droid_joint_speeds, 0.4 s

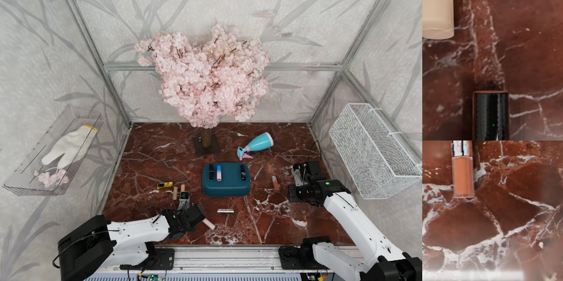R joints 6 59 42 -52 3 6, 220 -287 115, 35 -1 -94, -1 -100 0, 38. L joints -58 68 20 -27 -23 -54, 156 172 15, 47 -1 -88, -3 -100 0, 26. Camera -117 60 889, 63 0 -77, 0 -100 0

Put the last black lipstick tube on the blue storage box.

[0.00, 0.00, 0.00, 0.00, 0.00, 0.00, 0.60, 0.01, 0.00, -0.01, 0.01, 0.00, 0.01, 0.87]
